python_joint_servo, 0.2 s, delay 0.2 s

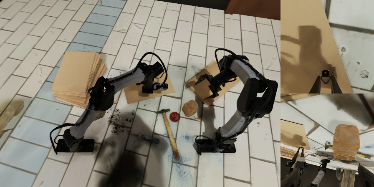R joints -6 100 77 -80 -34 49, 276 -314 141, -13 58 -80, -87 -45 -19, 91. L joints -51 143 128 -66 0 45, 332 -27 50, 12 -13 -98, -99 9 -13, 15. Camera -199 27 932, 50 0 -86, 0 -100 0
right.servo_j([-0.109, 1.751, 1.337, -1.394, -0.593, 0.860])
right.gripper.move(0.091)
left.servo_j([-0.887, 2.497, 2.242, -1.151, 0.002, 0.785])
left.gripper.move(0.015)

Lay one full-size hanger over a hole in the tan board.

right.gripper.move(0.092)
left.servo_j([-0.870, 2.500, 2.267, -1.162, 0.007, 0.786])
left.gripper.move(0.000)
